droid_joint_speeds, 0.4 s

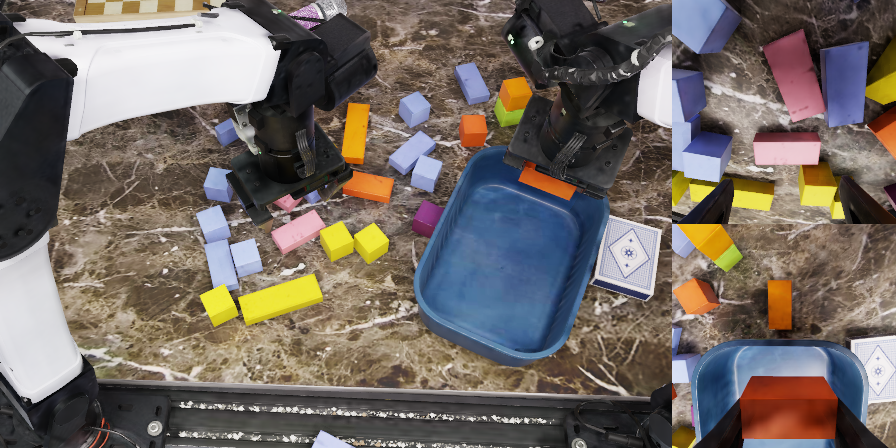R joints 30 85 61 -56 14 52, 272 -195 108, 27 -12 -96, -40 -92 0, 59. L joints -41 104 74 -60 -1 -76, 241 89 63, -1 0 -100, 56 -83 -1, 73. Camera -147 20 702, 50 3 -87, 5 -100 0

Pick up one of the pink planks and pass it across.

[0.00, 0.05, -0.13, 0.28, -0.01, 0.00, 0.50, 0.00, 0.03, -0.07, 0.15, -0.01, 0.00, 0.21]
